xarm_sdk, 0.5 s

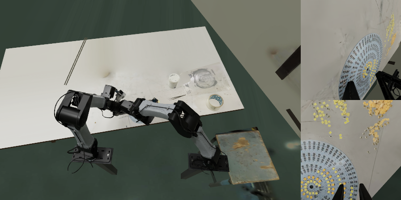R 233 30 19, 30 -22 -93, -58 -82 1, 24. L 269 139 14, 11 -71 -70, 6 -70 72, 0. Camera -182 4 1000, 48 1 -88, 6 -100 2
right.set_servo_cartesian([232.9, 29.5, 19.4, 179.6, -21.5, -35.1])
right.set_gripper_position(215)
left.set_servo_cartesian([269.3, 139.1, 13.6, 134.2, -2.1, 6.7])
left.set_gripper_position(0)

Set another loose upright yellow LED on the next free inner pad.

right.set_servo_cartesian([252.3, 35.2, 64.7, 184.3, -20.9, -34.9])
right.set_gripper_position(227)
left.set_servo_cartesian([269.2, 139.1, 13.6, 134.1, -2.1, 6.6])
left.set_gripper_position(2)
